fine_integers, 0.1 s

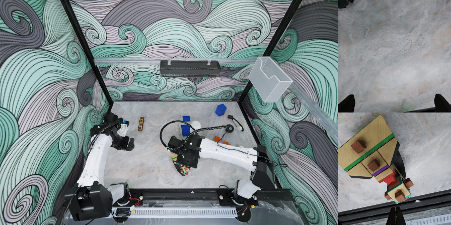R 137 -26 128, 8 0 -100, -26 -96 -2, 0. L 228 314 169, 25 -5 -97, -17 -98 0, 98. Camera -138 68 869, 66 -1 -75, 0 -100 0
13697,-2596,12795,-31010,4191,-1222,0,22794,31377,16909,30785,-2675,3917,9796

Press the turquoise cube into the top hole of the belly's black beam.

12754,-2582,12130,-31087,4217,-114,0,22790,31365,16894,30783,-2683,3919,9820
